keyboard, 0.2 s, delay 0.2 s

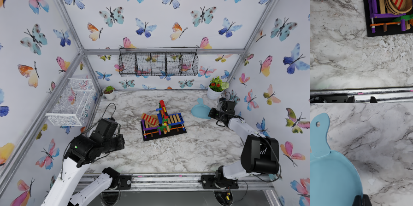R 401 759 530, -6 70 71, 94 28 -20, 4. L -166 620 253, 22 87 43, 95 -29 9, 18. Camera 881, 0 78 63, 100 0 0

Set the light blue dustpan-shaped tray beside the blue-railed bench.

R> a18 r2 w5 q5 x4
